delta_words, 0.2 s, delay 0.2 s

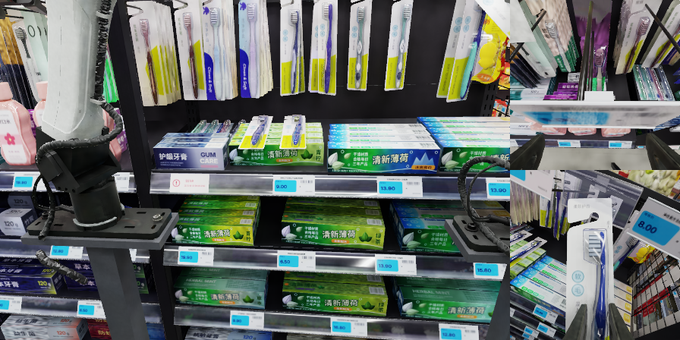R 338 -14 509, -7 23 97, 93 -34 15, 20. L -394 -26 673, 9 55 83, 99 2 -11, 94. Camera 281, -2 40 92, 100 5 0

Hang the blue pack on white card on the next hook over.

R left 1 down 8 away 19 tipnear 1 ccw 1 close 12 L right 0
